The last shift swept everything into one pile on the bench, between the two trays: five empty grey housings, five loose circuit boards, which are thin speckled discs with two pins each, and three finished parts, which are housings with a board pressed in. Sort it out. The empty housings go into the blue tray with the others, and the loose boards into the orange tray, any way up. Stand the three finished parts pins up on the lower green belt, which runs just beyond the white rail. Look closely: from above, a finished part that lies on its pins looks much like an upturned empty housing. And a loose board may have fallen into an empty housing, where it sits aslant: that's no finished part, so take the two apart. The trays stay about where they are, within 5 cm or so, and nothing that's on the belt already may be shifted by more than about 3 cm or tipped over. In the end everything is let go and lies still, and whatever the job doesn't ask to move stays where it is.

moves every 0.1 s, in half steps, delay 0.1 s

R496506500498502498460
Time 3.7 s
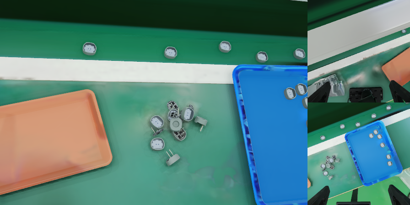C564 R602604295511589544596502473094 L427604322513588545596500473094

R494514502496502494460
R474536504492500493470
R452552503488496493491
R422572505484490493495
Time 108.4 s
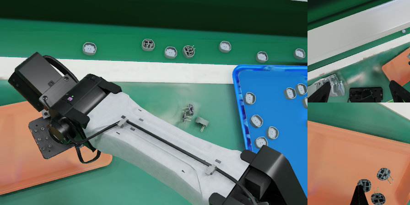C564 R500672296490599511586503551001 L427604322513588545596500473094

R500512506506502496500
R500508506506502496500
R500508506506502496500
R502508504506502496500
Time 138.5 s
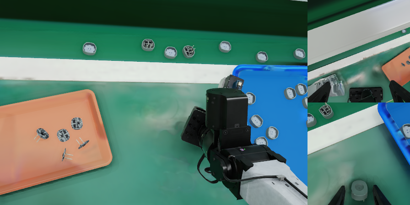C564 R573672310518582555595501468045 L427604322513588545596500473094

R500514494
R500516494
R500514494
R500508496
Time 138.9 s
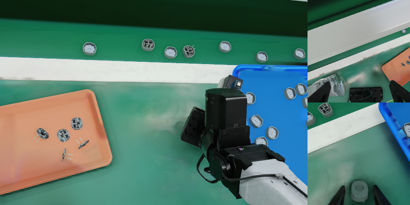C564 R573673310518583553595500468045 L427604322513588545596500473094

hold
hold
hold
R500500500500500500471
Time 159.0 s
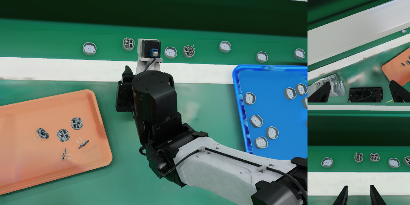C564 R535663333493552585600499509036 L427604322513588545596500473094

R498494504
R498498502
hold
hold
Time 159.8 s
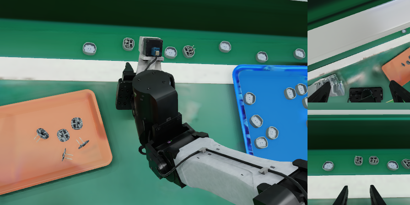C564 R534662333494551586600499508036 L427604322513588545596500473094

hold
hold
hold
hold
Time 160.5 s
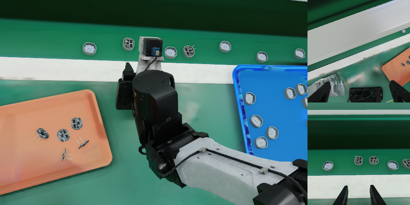C564 R534662333494551586600499508036 L427604322513588545596500473094

done
